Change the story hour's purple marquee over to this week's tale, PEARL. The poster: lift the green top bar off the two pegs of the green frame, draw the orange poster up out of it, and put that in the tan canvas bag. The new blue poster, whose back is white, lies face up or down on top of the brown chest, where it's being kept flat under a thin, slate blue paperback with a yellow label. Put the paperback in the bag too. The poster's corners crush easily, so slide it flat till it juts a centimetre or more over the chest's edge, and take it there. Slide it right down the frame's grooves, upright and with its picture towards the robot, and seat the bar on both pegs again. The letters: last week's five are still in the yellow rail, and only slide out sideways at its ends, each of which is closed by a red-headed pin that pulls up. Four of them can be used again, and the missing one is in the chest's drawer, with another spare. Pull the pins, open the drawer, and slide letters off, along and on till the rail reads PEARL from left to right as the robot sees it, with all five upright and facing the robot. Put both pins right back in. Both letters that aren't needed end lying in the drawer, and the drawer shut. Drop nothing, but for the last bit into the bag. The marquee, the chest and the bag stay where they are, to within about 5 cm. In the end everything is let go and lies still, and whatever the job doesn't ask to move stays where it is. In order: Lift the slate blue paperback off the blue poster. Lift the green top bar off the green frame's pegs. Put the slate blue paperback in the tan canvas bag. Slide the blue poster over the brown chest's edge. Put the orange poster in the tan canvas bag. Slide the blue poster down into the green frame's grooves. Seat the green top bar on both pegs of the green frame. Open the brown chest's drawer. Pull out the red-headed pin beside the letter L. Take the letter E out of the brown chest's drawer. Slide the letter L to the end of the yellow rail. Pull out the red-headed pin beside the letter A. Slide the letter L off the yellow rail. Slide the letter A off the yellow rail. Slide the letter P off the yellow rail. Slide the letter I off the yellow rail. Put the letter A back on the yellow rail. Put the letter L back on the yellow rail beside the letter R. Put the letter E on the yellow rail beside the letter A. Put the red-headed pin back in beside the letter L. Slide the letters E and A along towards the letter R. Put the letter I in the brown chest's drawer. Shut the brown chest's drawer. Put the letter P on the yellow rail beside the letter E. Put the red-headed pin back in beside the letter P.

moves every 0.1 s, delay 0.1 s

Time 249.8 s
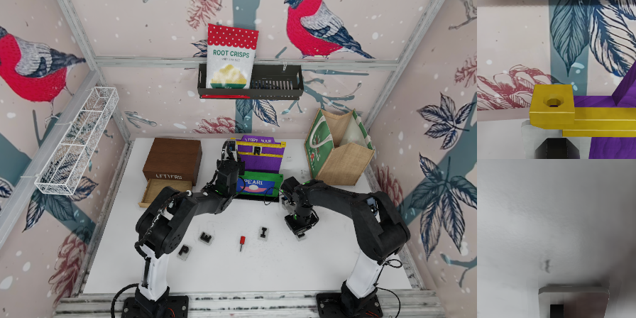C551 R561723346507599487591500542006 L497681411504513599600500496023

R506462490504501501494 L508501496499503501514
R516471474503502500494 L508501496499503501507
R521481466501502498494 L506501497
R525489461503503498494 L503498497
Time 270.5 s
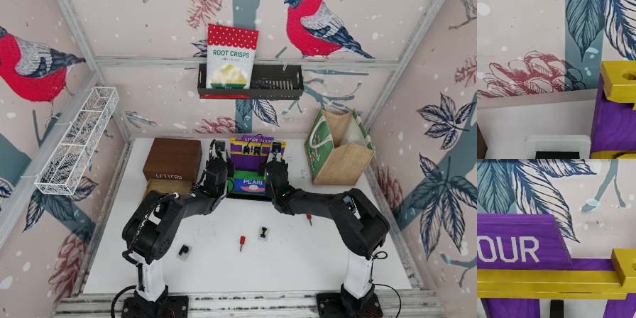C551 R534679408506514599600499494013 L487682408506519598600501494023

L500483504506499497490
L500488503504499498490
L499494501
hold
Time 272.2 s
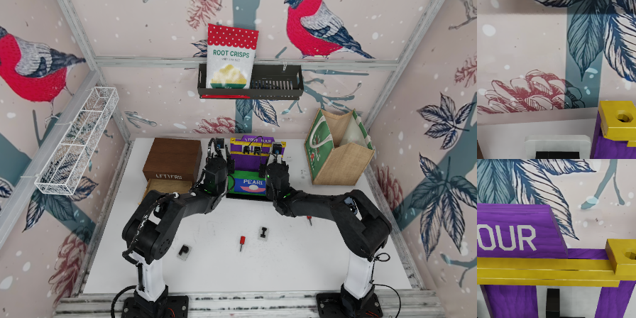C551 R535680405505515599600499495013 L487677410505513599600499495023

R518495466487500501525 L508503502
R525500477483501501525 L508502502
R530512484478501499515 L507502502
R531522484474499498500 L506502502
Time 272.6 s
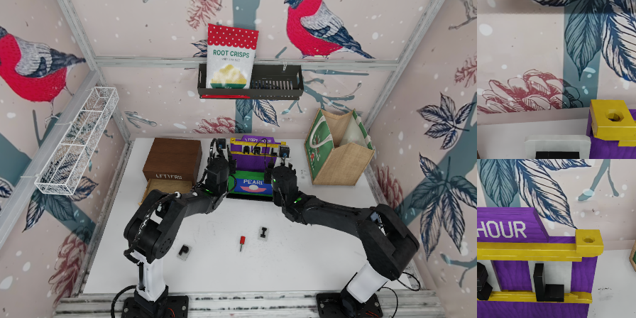C551 R539674395503523597600501497037 L489677410505513599600499495023

R533523483471498498500 L505502502
R533521480470497499500 L504503501
R533521477469497499500 L504503501
R533522475468497499500 L503503501
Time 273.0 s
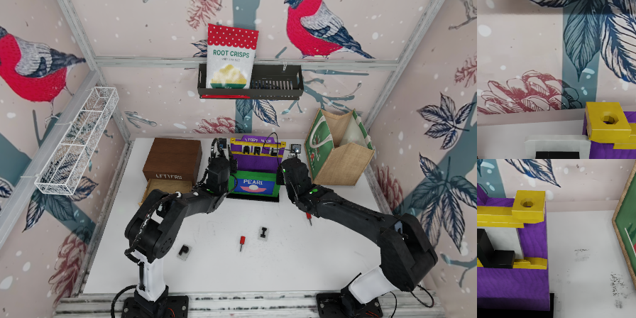C551 R549678393503546589600499497038 L489677410505513599600499495023

R531525472467496499500 L503503501
R529525471466496500500 L503502501
R526525469467496500500 L502501501
R524524469467496500500
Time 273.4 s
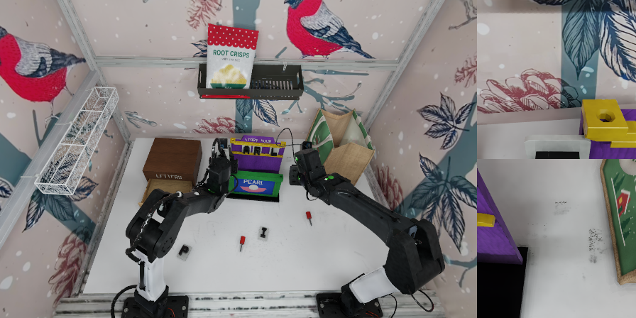C551 R560682389503569572600498498038 L490678410505513599600499495023

R520529468466495499500
R519534469464495499500
R516538467463494498500
R514537466463494498500
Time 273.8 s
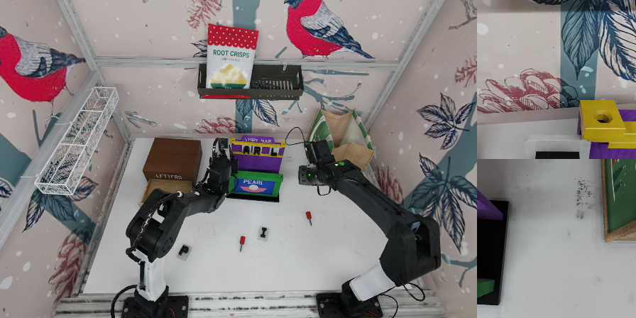C551 R567686384501586551600499500038 L490678410505513599600499495023

R511535465464494499500
R510533465465495499500
R509533464465495499500
R508532464465495499500
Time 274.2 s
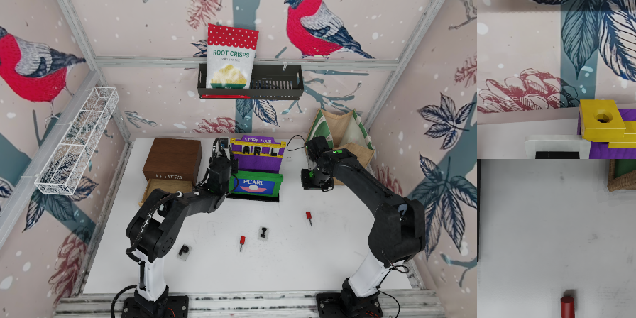C551 R570695379501597523600498503038 L490678410505513599600499495023

R506523469473495499500
R506520470474496500500
R506517470475496500500
R506516474476497500500
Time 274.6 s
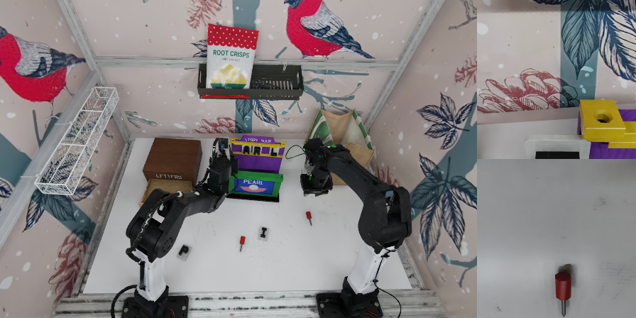C551 R572702375502600501600498505038 L490678410505513599600499495023

R506517473477497500500
R505513473479497500500
R505510475481497500500
R505508477482497500500
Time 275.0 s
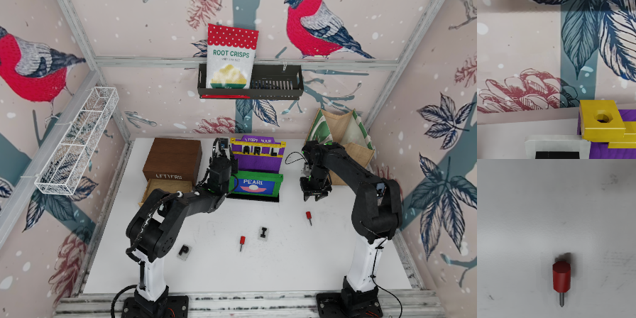C551 R572707372502599486600499507038 L490678410505513599600499495023

R505509477482497500500
R505508477482498500500
R505506479485498500500
R504503481488498500500
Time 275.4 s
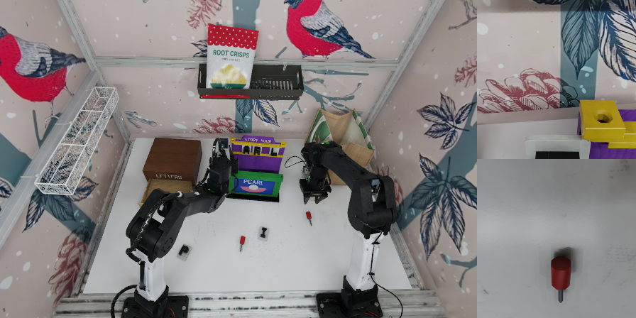C551 R573709371503597477600499508038 L490678410505513599600499495023

R504500482490498500500
R503499483491498500500
R503499484491498499500
R503499484491499499500
R503499484491499499500
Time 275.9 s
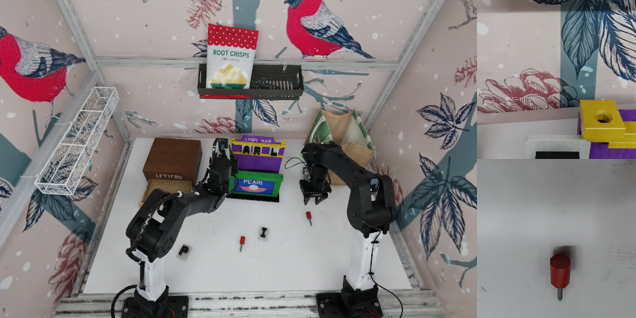C551 R573710370503597476600499508038 L490678410505513599600499495023

R503500484491499500500
R503500484491499499500
R503500486492499500500
R503501489494499500500
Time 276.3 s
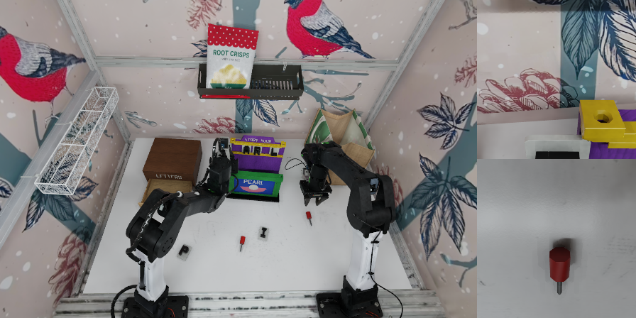C551 R573709368503596473600499508038 L490678410505513599600499495023

R502500493496499500500
R501500496
R500501498
hold
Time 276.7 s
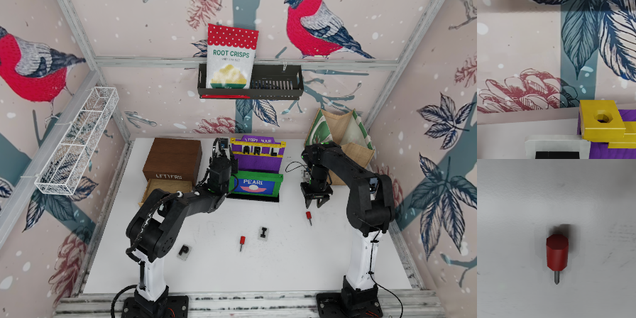C551 R574709366504595468600499509038 L490678410505513599600499495023

hold
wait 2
R500514499 L501500501
R501525498 L503500502500501499490
R501526498 L503500502
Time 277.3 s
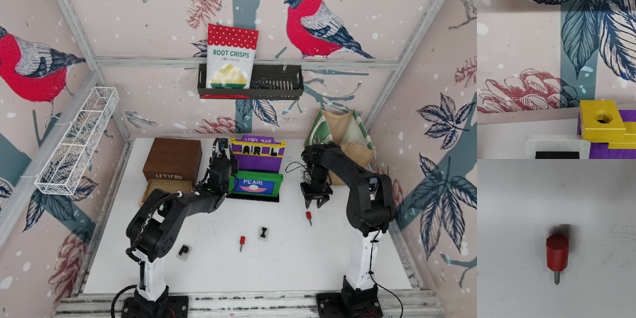C551 R574710366504595468600499509038 L491678411505513599600499495023

R500527501 L503500501
R500524505 L503500501
R500524505 L504500501
R500519504 L504500501
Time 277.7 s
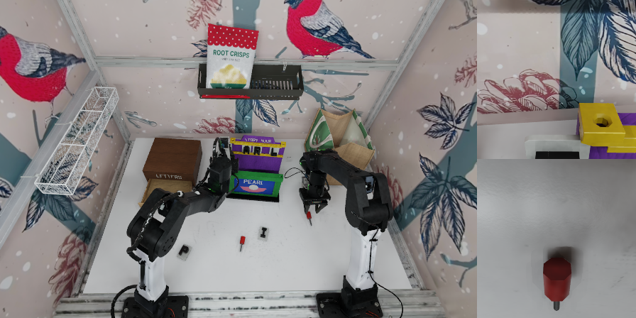C551 R574718364504594467600499510038 L491678411505513599600498495023

R500516504 L506500501
R500514504 L506500501
R501512503 L506500501
R501512501 L507500501
